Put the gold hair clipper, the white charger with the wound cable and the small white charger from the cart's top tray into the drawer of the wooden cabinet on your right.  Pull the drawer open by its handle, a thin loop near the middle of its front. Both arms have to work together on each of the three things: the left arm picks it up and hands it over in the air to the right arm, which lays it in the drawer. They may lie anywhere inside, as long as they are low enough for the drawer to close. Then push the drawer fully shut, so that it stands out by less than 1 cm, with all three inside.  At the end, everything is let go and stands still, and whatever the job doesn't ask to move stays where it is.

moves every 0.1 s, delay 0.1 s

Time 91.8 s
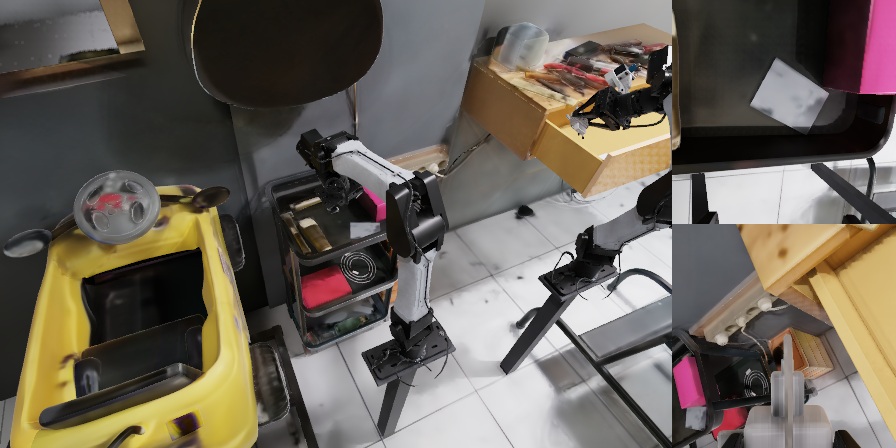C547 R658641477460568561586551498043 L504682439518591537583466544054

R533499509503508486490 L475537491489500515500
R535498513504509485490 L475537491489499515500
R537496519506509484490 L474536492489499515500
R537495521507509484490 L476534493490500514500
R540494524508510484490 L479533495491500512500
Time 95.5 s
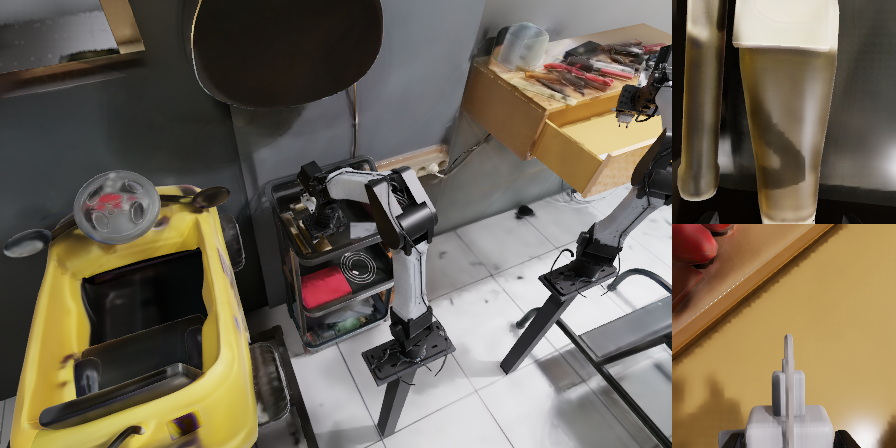C547 R706653504528569567593499463043 L489711435489598519587500549054

R508534503488499506490 L498510504
R512541505486500507490 L498513504
R506533503488499506490 L499510503
R506530503489499506490 L499510503
R506525503490499506490 L498509504
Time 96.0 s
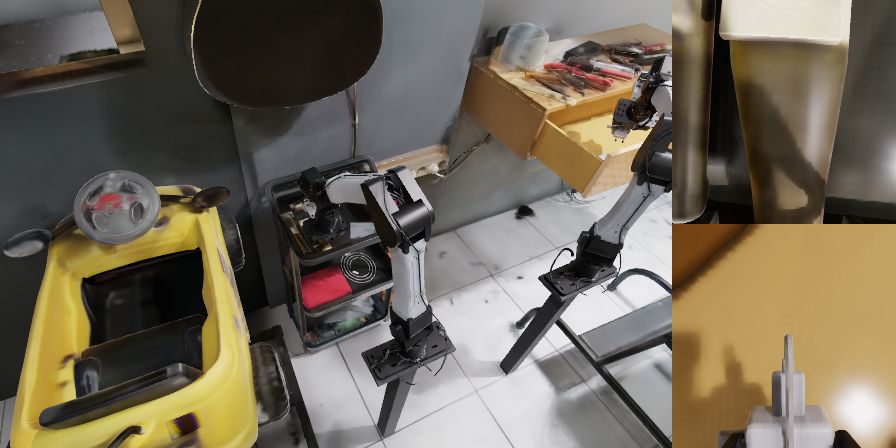C547 R711667505524579556592499462043 L489715435489598519587500549054

R509527504489499506490 L498511504
R506524503491499505490 L499510503
R502521501492499505490 L499508503
R500515501493499505490 L499507504
R501514501493499505490 L499507503
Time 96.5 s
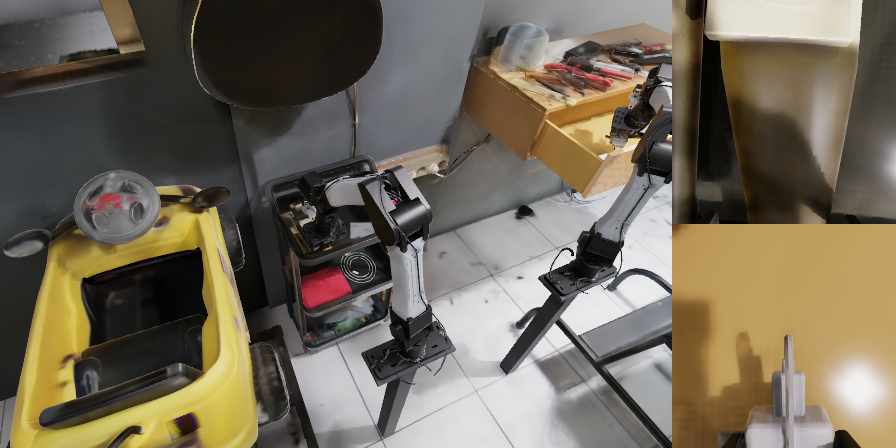C547 R715676507522585548592498461043 L489718435489597520587500549054

R501514501494499504490 L499507503
R500512499494499504490 L499505502
R499509499495499504490 L499504502
R499509499495499504490 L500504502
R499509499495499504490 L500505502
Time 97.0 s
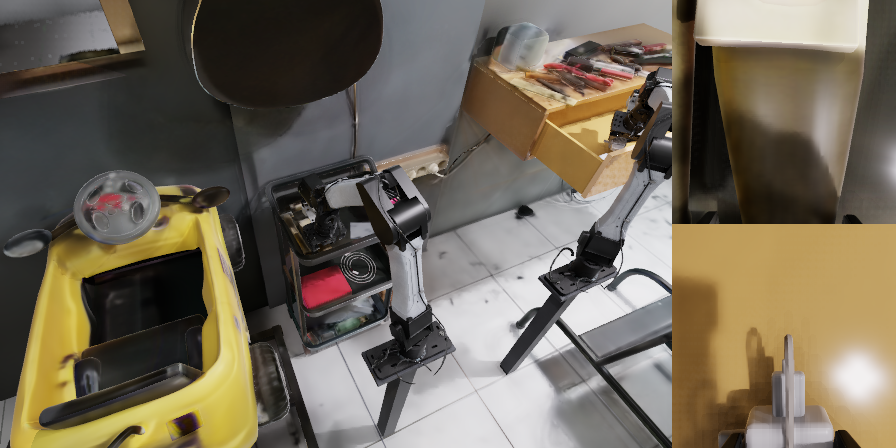C547 R717681508520588544592498460043 L489720435489597520587500549054

R499509499495499504490 L500505502
R498507499496499503490 L500504502
R496504498496499503490 L500503501
R496502498497499503490 L500502501
R496501498497499503490
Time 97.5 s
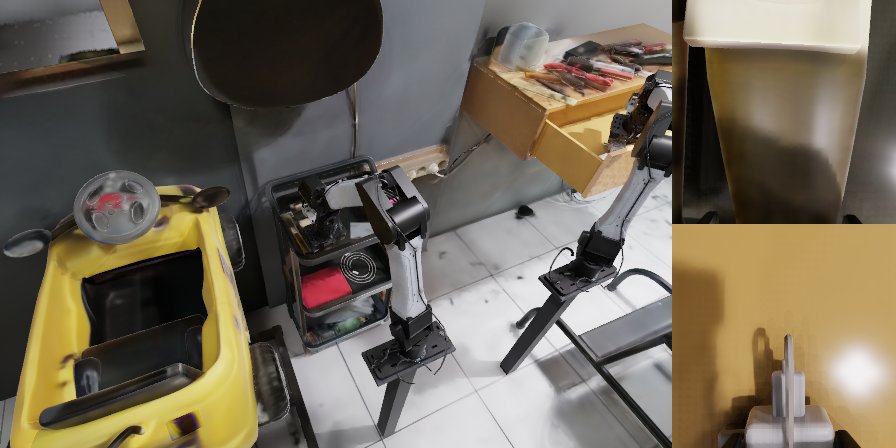C547 R718683508520589542592498460043 L489721436489597520587500549054

R496501498497499503490
R496501498497499503490
R496502498498499503490
R496503498
R497502498
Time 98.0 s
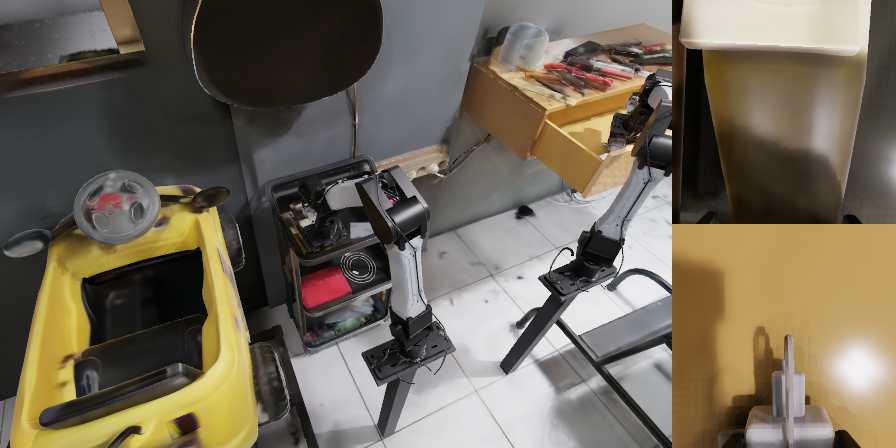C547 R717683508518590540592499461043 L489722436489597520587500548054

R498501499
hold
hold
hold
R500500501500500500520 L500500500500500499460
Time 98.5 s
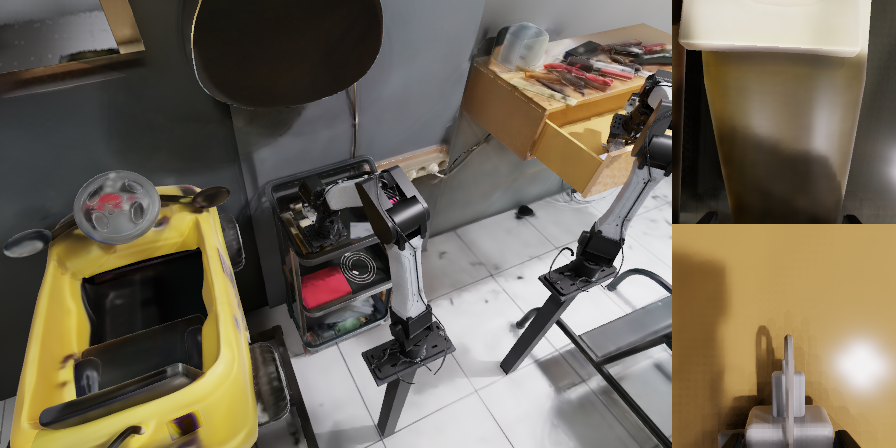C547 R717683508517590540592500461043 L489722436489597520587500548054

R500500501500500500520 L500500500500500499460
R500500500500500500518 L499500500500500499463
L499500500500500499462
L499500500500500499462
L500500500
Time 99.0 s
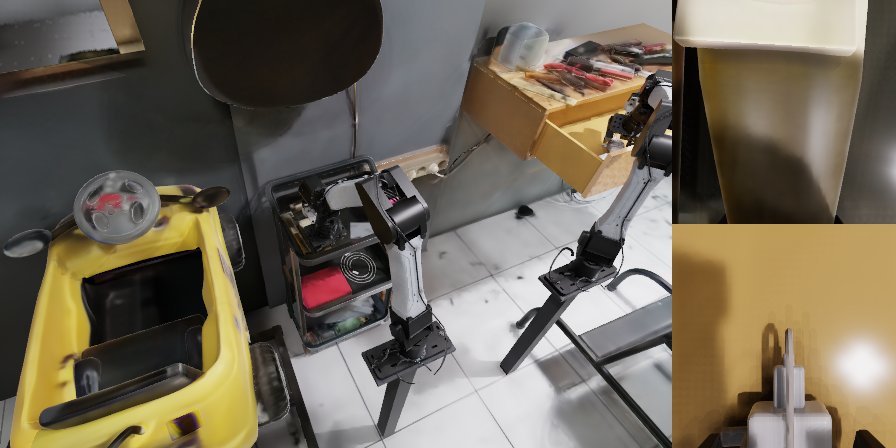C547 R716683508517590540592500461061 L489722436489597521587500548039

hold
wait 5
R494484498505500498500 L501484499
R487467495509499496500 L501469498
R480449491515499494500 L501451498502500497490
R475436488519499492500 L501436499505501495490
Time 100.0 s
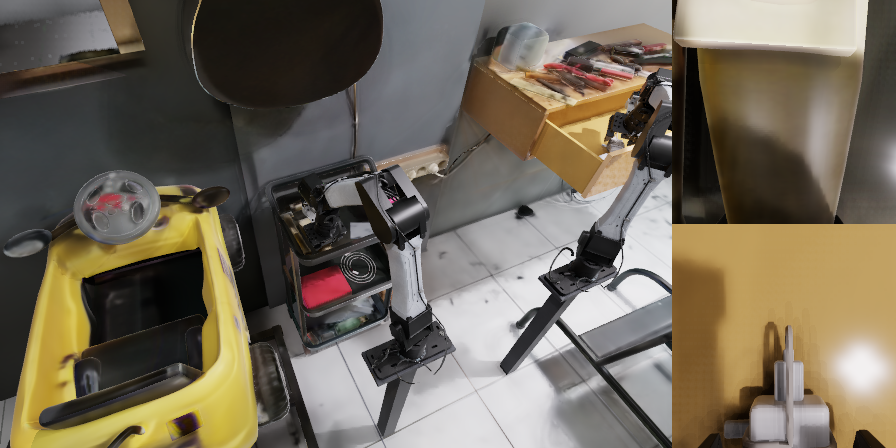C547 R715677506519588544592500461061 L490719436491598518588499548039

R469431489522498492500 L506425500509501489490
R468433491523498492500 L512420501512501485490
R467443488520498495500 L527427506515502481490
R466449486518497498500 L542435509516503478490
R465462484513496504500 L550444510515504477490
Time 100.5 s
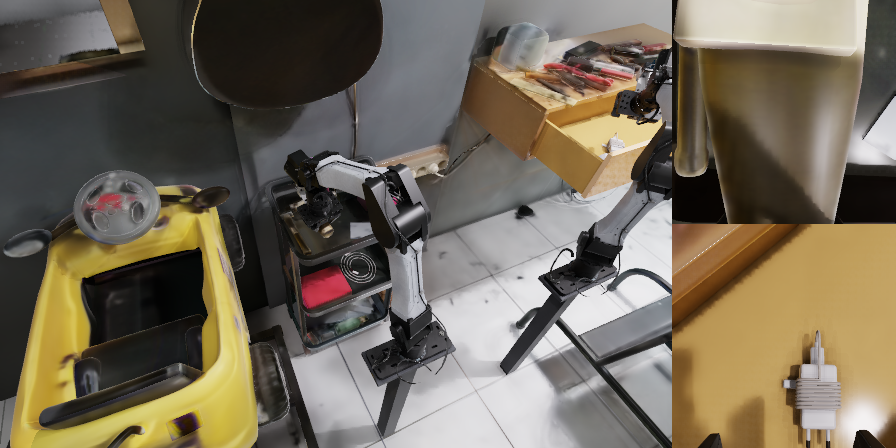C547 R703651501524570567594500466061 L493698437509596526585479548039

R463474481508495508500 L550447512515503478490
R466485482504495510500 L541451513515502483490
R462491479501494514505 L542450515516502484490
R459491476500493516505 L542448516517501483490
R459491476500492516500 L539449515517501485490
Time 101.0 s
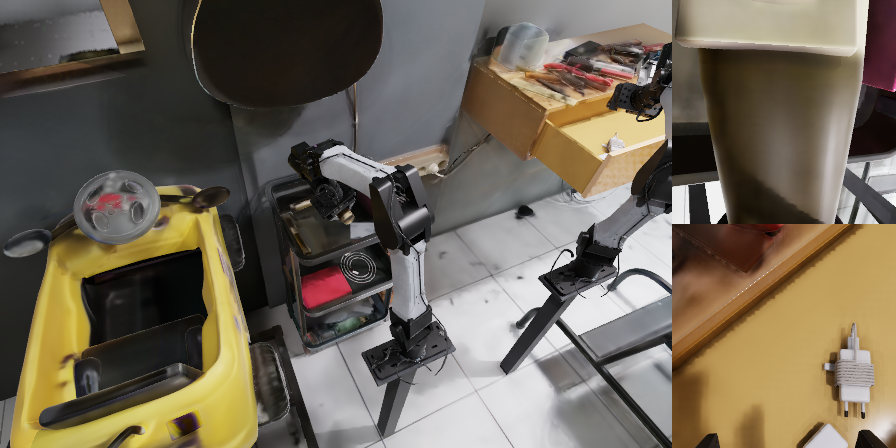C547 R692645494513569572595512472065 L506688440532589533577455545039

R456491474499491517500 L541449516517501484490
R454493472498491519500 L543449516518501483490
R456494474498491518500 L541451516518501484490
R455495472497491519506 L544451516518501483490
R454494471497491519506 L547452516518501482490
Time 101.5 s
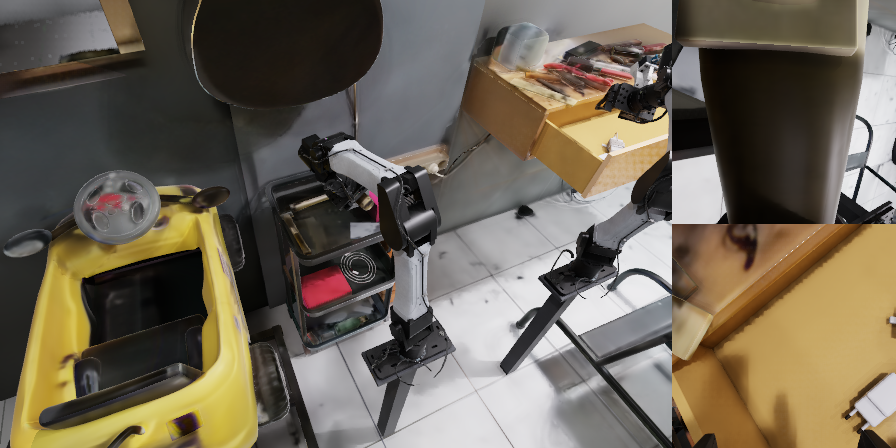C547 R678643486492571570594530481068 L519679444548578541567438541039

R456494473498491518500 L545457514517501482490
R455494473498491519500 L546459515517501481490
R454495473497491519500 L546459516518501481490
R456497476496491518500 L544459516519501482490
R456500477496491519500 L546457516520502482490
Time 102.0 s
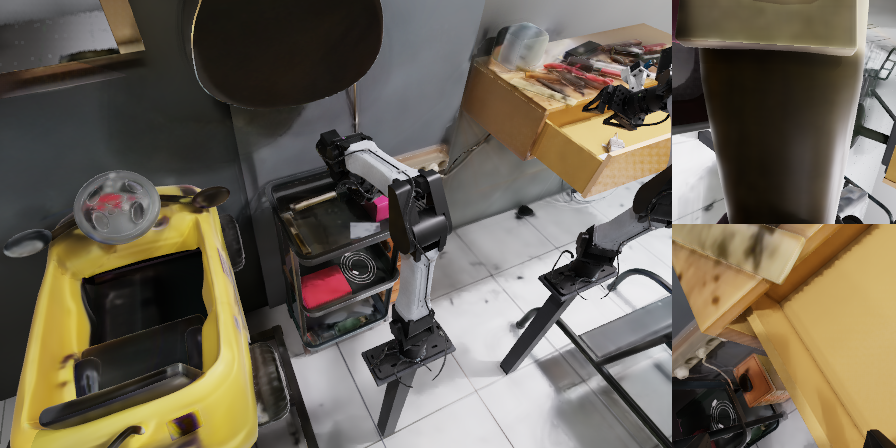C547 R663640477470569566587547490071 L535674448562564546552423537039

R456503479495491520500 L546455518521501481490
R458505481495491519500 L543456517521502482490
R457505483495491519500 L543454518522502481490
R456505486495491520500 L543451519523502481490
R459503489496492518500 L541450517523503482490
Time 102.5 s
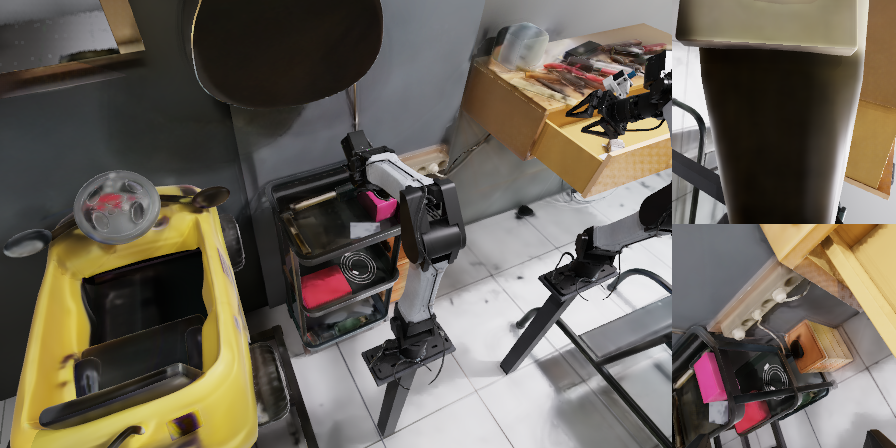C547 R647642471449564557576564496071 L551672453571546553533412533039

R459501493498493519505 L542446517524503482490
R458501497498493519505 L543443517525503482490
R461501498499493518500 L540443514525503483490
R460500501499493519500 L541440513526503483490
R459499502500494520500 L540438513528502483490
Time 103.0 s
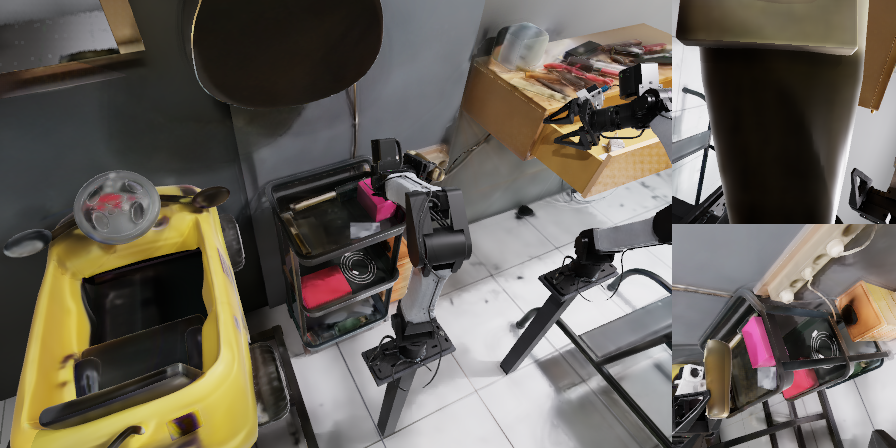C547 R632646468431556547562578498075 L567668459578526556513405527039

R460498501500494519500 L537440512527502484490
R458496501500493520500 L523448509524500489490
R456495502501493521500 L508455505521499494490
R461495502501493519500 L500459501519498497490
R460494502501493520500 L499464499518498499490
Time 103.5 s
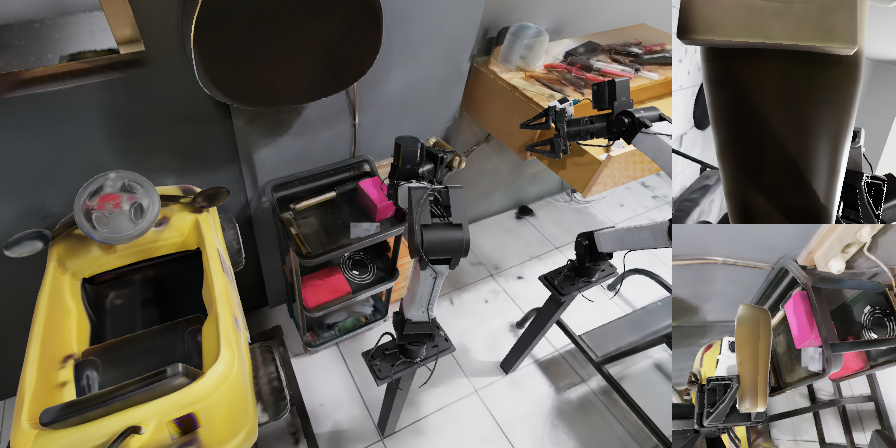C547 R616651467417543536545589498075 L577661463582510556500402517039

R458491502502493522500 L499468498516498500490
R461493500501493520500 L499471498516499500490
R461493501501493520500 L499472497515499501490
R462489502502494520500 L500474497514500501490
R463489500502493520500 L500478497511500501490
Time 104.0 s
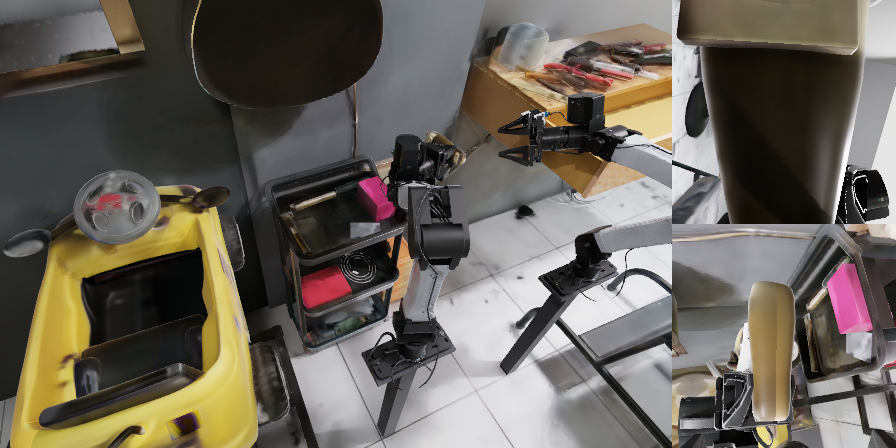C547 R602654468407527527527596497075 L577658463581506558499401511039

R475488500503495516500 L500483497509500501490
R480485499504496515500 L500490498506500501490
R482485497504496514500 L500496500
R481490495503496512500
R483493496502496510500 L500502501
